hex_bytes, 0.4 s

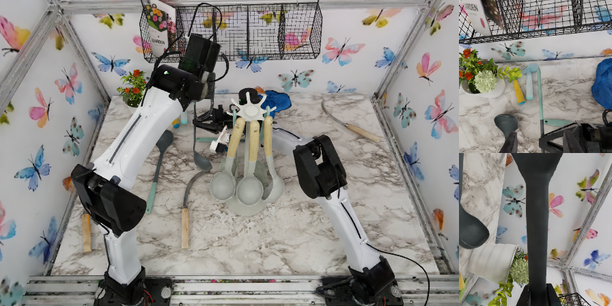R -119 676 582, -100 6 -3, -5 -97 -25, 12. L -108 505 584, -14 60 79, 98 17 5, 34. Camera 835, -2 83 56, 100 2 0

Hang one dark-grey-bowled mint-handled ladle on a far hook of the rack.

7999BA78F68A77A55FFFF8008008008008008009EF
